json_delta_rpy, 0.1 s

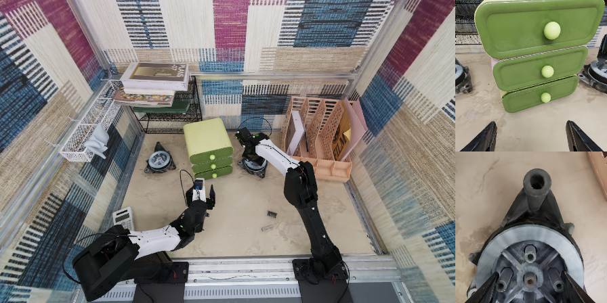R 493 -104 69, 37 -24 -89, -54 -84 0, 63. L 296 152 134, 97 -7 -24, -8 -100 -1, 70. Camera -99 53 884, 62 -1 -79, -2 -100 0

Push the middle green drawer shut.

{"right": {"position": {"x": -0.5, "y": 0.5, "z": -1.0}, "grip": 0.23}, "left": {"grip": 0.74}}
